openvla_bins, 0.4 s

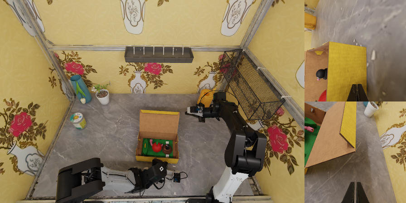R 203 67 829, -81 9 58, 5 -97 22, 2. L 73 335 775, 55 -5 83, -6 99 10, 0. Camera 845, 1 -66 -75

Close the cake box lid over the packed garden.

122 119 143 79 127 131 1 128 128 128 128 128 128 0
